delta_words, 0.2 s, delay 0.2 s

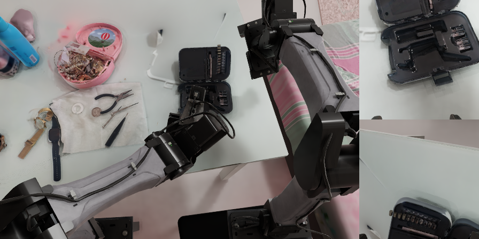R 192 663 426, -7 90 43, 29 43 -85, 91. L 31 690 237, 14 75 64, 97 1 -22, 59. Camera 792, 0 94 33, 100 0 0

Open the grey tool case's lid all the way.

done
